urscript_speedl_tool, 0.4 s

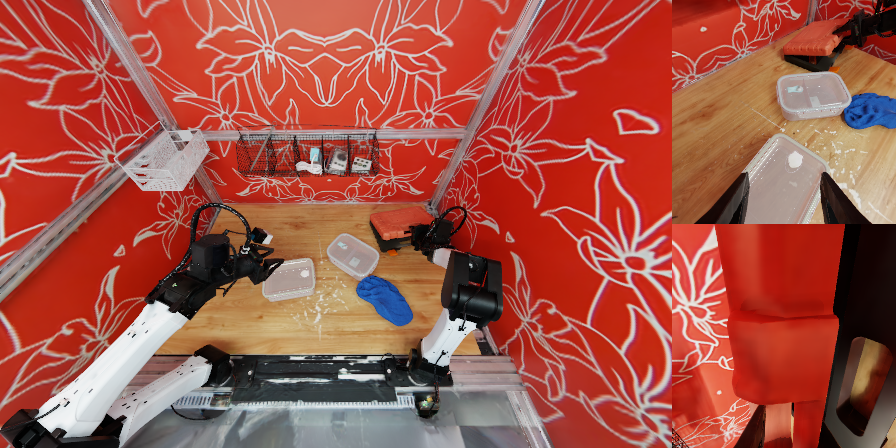R 321 700 551, -17 52 83, 10 85 -51, 26. L -191 542 330, 61 50 61, 70 0 -71, 52. Camera 790, -1 76 65, 100 1 0

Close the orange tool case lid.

speedl(in_tool([-0.001, 0.062, -0.007, -0.15, 0.00, -0.01]), a=5) # right
rq_move(189) # right
speedl(in_tool([0.000, 0.000, 0.000, 0.00, 0.00, 0.00]), a=5) # left
rq_move(116) # left
